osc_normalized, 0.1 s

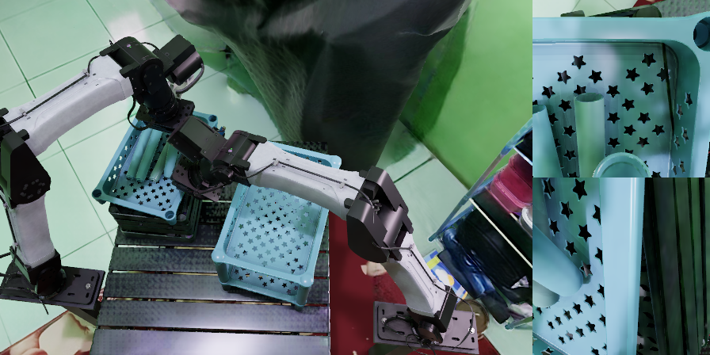R 200 129 139, 10 55 -83, -16 -82 -56, 13. L 313 162 180, 15 -5 -99, -20 -98 2, 21. Camera -216 -87 984, 48 5 -88, 11 -99 0

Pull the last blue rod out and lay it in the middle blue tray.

[0.000, 0.000, 0.000, 0.000, 0.000, 0.000, 0.83, 0.018, -0.003, -0.042, 0.001, 0.019, -0.001, 0.64]
